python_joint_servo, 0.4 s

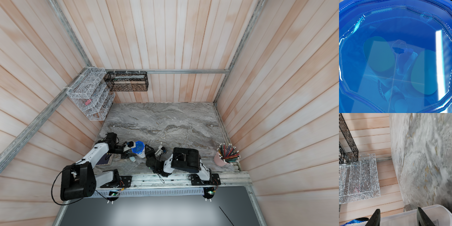R joints 80 119 45 58 50 107, 207 108 73, 87 46 -19, -21 0 -98, 42. L joints 7 69 32 -50 52 88, 179 193 78, 11 -78 -62, -99 -13 -2, 55. Camera -122 -53 882, 64 -2 -77, -2 -100 0
right.servo_j([1.395, 2.076, 0.778, 1.015, 0.880, 1.875])
right.gripper.move(0.042)
left.servo_j([0.116, 1.205, 0.559, -0.874, 0.903, 1.536])
left.gripper.move(0.055)

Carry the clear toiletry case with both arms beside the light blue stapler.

right.servo_j([1.402, 2.089, 0.760, 1.037, 0.874, 1.865])
left.servo_j([0.135, 1.222, 0.565, -0.937, 0.919, 1.593])
left.gripper.move(0.054)
